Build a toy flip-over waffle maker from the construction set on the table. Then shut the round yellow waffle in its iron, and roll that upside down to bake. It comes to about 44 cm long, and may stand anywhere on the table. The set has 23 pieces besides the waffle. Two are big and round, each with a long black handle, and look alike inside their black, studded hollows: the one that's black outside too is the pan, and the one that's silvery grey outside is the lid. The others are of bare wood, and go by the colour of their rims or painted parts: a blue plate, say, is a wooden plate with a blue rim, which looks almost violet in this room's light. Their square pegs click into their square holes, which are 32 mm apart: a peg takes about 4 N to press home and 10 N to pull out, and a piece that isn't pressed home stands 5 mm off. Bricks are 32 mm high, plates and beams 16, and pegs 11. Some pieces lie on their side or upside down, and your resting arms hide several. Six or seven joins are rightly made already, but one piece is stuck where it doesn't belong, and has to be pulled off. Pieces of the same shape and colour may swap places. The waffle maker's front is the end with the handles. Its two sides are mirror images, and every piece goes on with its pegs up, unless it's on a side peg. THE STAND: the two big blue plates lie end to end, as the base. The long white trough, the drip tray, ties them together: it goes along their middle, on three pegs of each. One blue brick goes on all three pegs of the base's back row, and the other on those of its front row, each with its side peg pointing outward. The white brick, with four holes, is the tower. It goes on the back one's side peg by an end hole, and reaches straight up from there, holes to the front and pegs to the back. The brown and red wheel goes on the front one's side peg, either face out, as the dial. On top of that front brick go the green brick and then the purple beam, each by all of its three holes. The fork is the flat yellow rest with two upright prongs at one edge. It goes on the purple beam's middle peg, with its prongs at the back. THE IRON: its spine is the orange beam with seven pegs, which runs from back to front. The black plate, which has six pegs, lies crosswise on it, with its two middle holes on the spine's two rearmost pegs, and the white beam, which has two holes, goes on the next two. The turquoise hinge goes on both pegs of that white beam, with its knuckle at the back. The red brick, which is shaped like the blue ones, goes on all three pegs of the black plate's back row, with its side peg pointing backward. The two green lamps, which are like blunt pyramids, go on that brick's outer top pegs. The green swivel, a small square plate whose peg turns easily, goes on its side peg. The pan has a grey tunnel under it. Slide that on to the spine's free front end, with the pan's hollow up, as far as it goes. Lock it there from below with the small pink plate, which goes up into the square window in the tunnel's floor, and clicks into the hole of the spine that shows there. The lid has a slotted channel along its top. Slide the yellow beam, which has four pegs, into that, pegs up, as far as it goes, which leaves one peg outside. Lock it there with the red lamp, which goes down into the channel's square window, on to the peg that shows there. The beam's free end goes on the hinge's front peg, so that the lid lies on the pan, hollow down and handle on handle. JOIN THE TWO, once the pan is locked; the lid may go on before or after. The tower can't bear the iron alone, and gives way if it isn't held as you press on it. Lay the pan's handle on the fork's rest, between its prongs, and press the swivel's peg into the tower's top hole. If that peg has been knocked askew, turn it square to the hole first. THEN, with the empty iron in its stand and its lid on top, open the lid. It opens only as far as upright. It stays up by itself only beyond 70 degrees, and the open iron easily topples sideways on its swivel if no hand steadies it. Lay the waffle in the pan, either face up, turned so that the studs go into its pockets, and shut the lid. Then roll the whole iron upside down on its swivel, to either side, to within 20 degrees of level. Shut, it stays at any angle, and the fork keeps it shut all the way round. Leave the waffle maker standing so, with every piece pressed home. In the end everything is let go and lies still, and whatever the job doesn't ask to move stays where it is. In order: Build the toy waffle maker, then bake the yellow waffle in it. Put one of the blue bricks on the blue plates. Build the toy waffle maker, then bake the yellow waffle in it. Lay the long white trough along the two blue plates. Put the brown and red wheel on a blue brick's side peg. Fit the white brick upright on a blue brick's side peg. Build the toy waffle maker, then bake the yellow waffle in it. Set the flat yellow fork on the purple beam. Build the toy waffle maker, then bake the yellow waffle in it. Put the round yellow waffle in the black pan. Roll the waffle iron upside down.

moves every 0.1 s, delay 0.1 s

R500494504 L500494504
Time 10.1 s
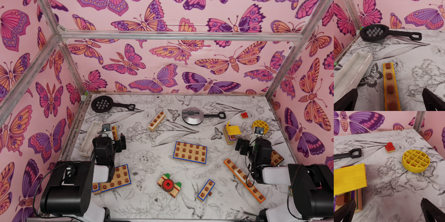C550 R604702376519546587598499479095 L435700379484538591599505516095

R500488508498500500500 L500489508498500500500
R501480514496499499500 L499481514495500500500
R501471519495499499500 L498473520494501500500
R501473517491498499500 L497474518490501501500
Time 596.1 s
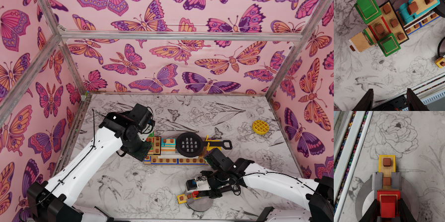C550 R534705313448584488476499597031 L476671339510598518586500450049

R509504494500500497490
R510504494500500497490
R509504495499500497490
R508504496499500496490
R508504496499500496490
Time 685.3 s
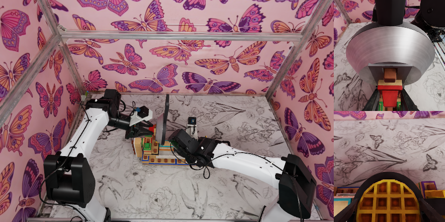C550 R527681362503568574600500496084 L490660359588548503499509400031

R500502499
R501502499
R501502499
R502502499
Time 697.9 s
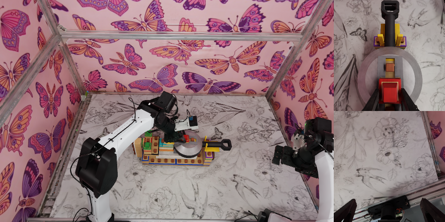C550 R615669326508598518593499462093 L522678361563577501499501400031

R499502499 L504504500
R499502499 L504504500
L504504500
L504504500
L504504501
L504504501
L503503500502500500500
L502503498505500500500
L502502496511500499500
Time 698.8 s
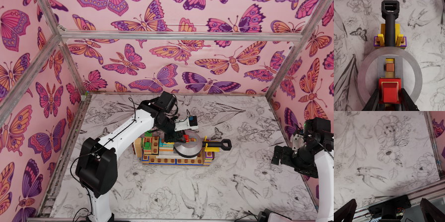C550 R614670326507598517593500462093 L522678361563577501500501400031

L502502494516500500500
L502502493521500500500
L502503493524500500500
L502503493526500500500
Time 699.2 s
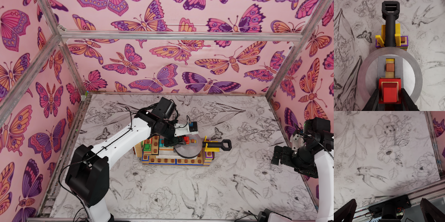C550 R614670326507598516593500462093 L522678359564575514500518402031

L501504493526500500500
L501505493526500500500
L501505493527500500500
L501506493527500501500
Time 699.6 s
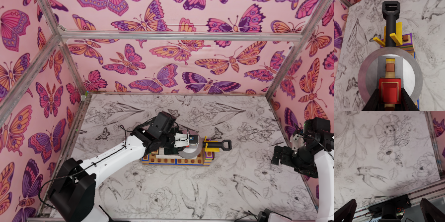C550 R614670326507598516593500462093 L522678356565568535501545411031

L501506494527500501500
L501507494526500501500
L500507495526501500500
L500507495526501500500
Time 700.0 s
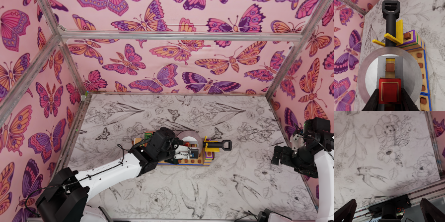C550 R614670326507598516593500462093 L522680354565555553501569427031

L500507496525501500500
L500507496522500501500
L500506497519500501500
L500505498515500501500
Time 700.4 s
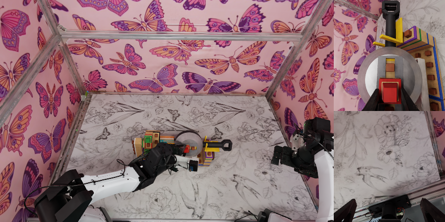C550 R614670326507598516593500462093 L522682353565539565502585448031

L500504499511501501500
L499502500506501501500
L500501499503501500500
hold
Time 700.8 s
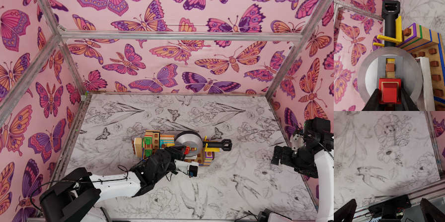C550 R614670326507598516593500462093 L522683352565532569501590457031

hold
hold
hold
L500500499500501500523
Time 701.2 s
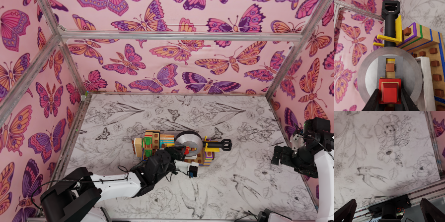C550 R614670326507598516593500462093 L522683352565531570501591459031

L500500499500501500523
L501497500500501499513
L502492501
L502492500
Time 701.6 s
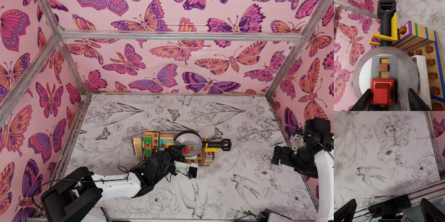C550 R614670326507598516593500462093 L522685352564533569500590457053

L502492500
L496489493
L488486486
L480481477
L477474473502501497500
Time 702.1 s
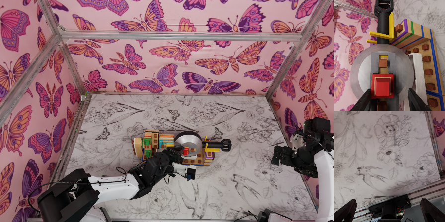C550 R614670326507598516593500462093 L519685350564534569498590457053

L479473474502501497500
L481476477501501497500
L488479493492495496500
L495479507482490494500
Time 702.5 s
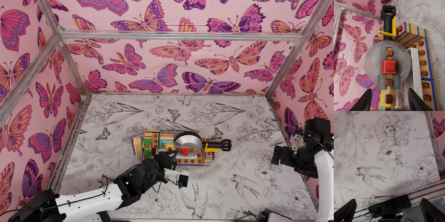C550 R614670326507598516593500462093 L512679342565533569500591458053

L501474522475484490500
L504466530472480487500
L499469532469476486522
L495474529467475486522
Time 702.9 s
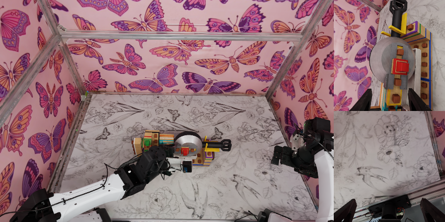C550 R614670326507598516593500462093 L513674348557545569512578439058

L490477526467473486512
L487478523467472486500
L485479519468470486500
L483479516469469486500
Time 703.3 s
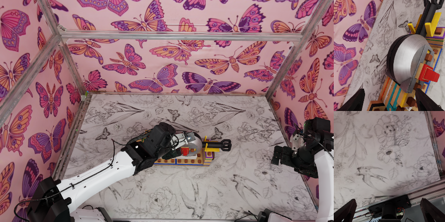C550 R614670326507598516593500462093 L511668359542562566539554425074

L480480512470468486500
L477481509471467486500
L474482506472466487500
L473484502473465488500
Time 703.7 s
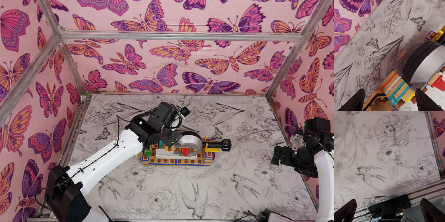C550 R614670326507598516593500462093 L506663365529576559567527431074

L471485498474464490500
L469487495474464491500
L466489490475463492500
L464491486475462493500
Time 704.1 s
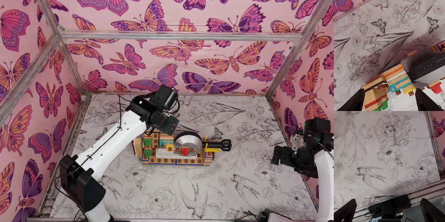C550 R614670326507598516593500462093 L499660368517587547589507456074

L462498476475463497500
L461505469474465500500
L467516465478476503500
L474523467482485504500
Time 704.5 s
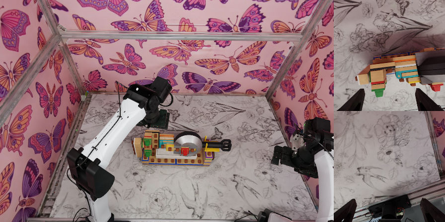C550 R614670326507598516593500462093 L488661364504596529599499489074

L485522477489493502500
L491514487495496500500
L496498495501498497500
L498489499504498496500
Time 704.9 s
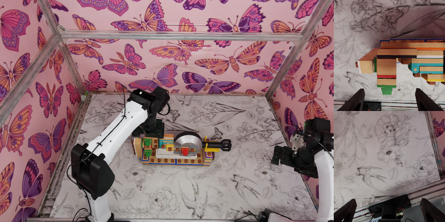C550 R614670326507598516593500462093 L483672358495599512600506497074

L499485500505499495500
L498484498505499496500
L498485497504499496500
L497485497503499496500
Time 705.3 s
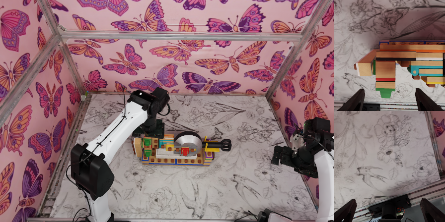C550 R614670326507598516593500462093 L484673358496599514600505498074

L497486498503499496500
L497486498503499497500
L498486497503499497500
L498486497503499497500
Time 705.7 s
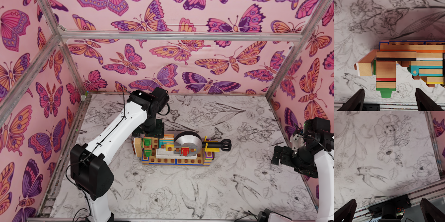C550 R614670326507598516593500462093 L484672358496599514600504498074

L498485497503499497500
L498485497503499497500
L498486497503499497500
L498485497503499497500
L498485497503500497500
L498486497503500497500
L498486497503500497500
L498486497503500497500
L498486497503500497500
L498486497503500497500
L498487497503500497500
L498490498
L499495499
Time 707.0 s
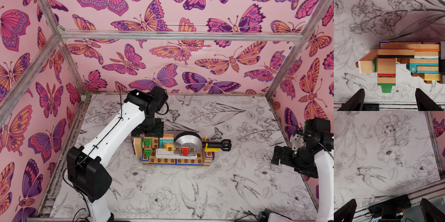C550 R614670326507598516593500462093 L483670358498599517600502499074

hold
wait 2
L497502499505501500500
L495505498511502500500
L495512501510502500500
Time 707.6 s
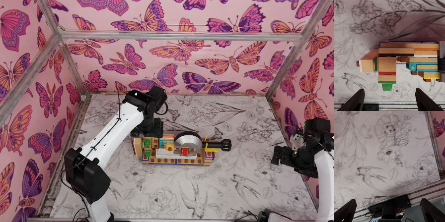C550 R614670326507598516593500462093 L483669357499599517600501499074

L498515509509502500500
L503520518507501500500
L504526517505501501500
L502522515504501501500
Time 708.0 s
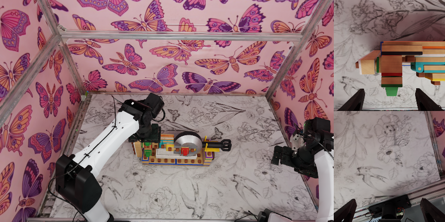C550 R614670326507598516593500462093 L481674356500597522600500498074

L501518514504501501500
L500514513504501502500
L500513511503501502500
L500509509
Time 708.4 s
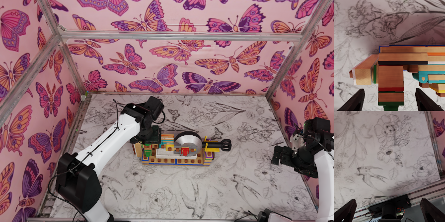C550 R614670326507598516593500462093 L482679358501597524600500498074

L499508507
L499507506
L498507505
L498507504
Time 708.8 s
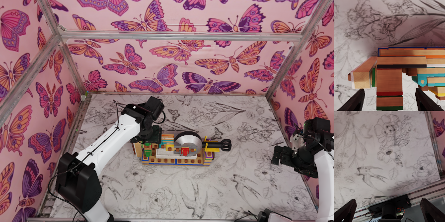C550 R614670326507598516593500462093 L482680359501597526600499498074

L498507504
L498507504
L498507504
L498507504
L498507503
L499506503
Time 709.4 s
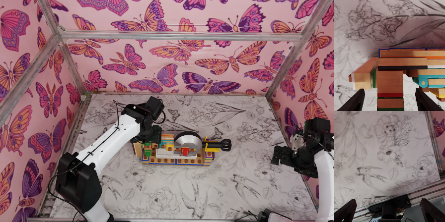C550 R614670326507598516593500462093 L482680359501596526600500497074

L500505502
L500503501
L500502501
L500502500
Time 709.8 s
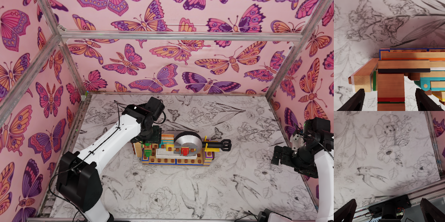C550 R614670326507598516593500462093 L482681360500596526600501497074

L500502500
L500502500
L500502500
L500502500
L500502500
L500502500
hold
L500501500499500500495
L500500500500500500495
L500500500500500500495
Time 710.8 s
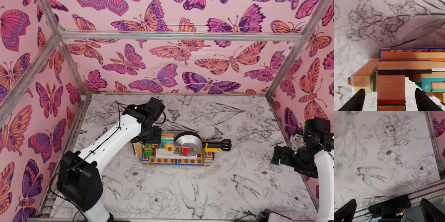C550 R614670326507598516593500462093 L482682360499597526600502497072

L500499500500500500495
L500499500500500500495
L500499500500500500495
L500499500500500500495
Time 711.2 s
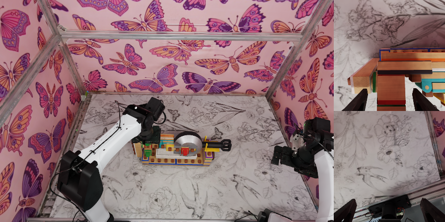C550 R614670326507598516593500462093 L482682360499597526600502497065

L500499500500500500495
L500499500500500500495
L500499500500500500495
L500499500500500500495
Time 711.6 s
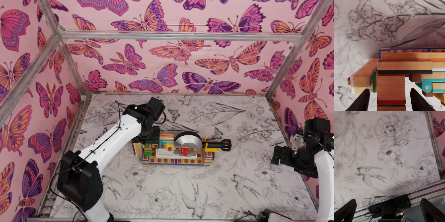C550 R614670326507598516593500462093 L482682360499597526600502497059

L500499500500500500495
L500499500500500500495
L500499500500500500495
L500499500500500500495
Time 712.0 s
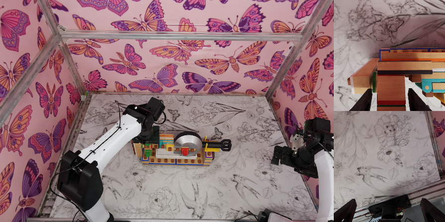C550 R614670326507598516593500462093 L482682360499597526600502497052

L500499500500500500495
L500499500500500500495
L500499500500500500495
L500498501500500499495
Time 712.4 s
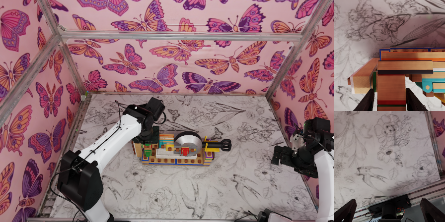C550 R614670326507598516593500462093 L481682360499597525600502497046

L501498501501500499495
L501498501501500499495
L501498501501500499495
L501498501501500499495
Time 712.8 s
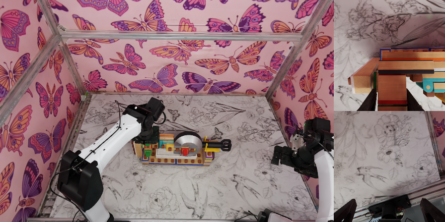C550 R614670326507598516593500462093 L481682360499597525600502497039

L501498501501500499495
L501498501501500499495
L500498501501500500495
L500499501500500500495
